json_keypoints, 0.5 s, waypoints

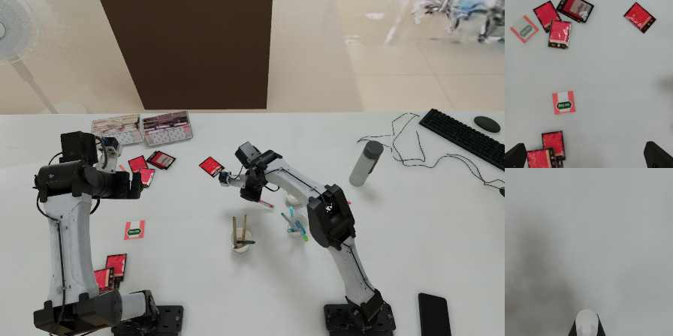R 385 24 63, 8 28 -96, 98 -21 2, 8. L 276 347 307, 46 -2 -89, -2 -100 1, 95. Camera -128 7 976, 57 -1 -82, -1 -100 0
{"right": {"points": [375.5, -9.9, 178.1, 371.4, 26.6, 63.0, 398.4, 20.7, 63.5]}, "left": {"points": [221.1, 349.1, 413.6, 275.4, 289.6, 307.8, 277.4, 404.1, 306.4]}}

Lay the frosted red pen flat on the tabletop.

{"right": {"points": [377.7, -1.8, 141.1, 374.4, 30.4, 25.1, 394.6, 26.1, 25.2]}, "left": {"points": [221.1, 349.1, 413.6, 275.3, 289.5, 307.8, 277.3, 404.1, 306.4]}}
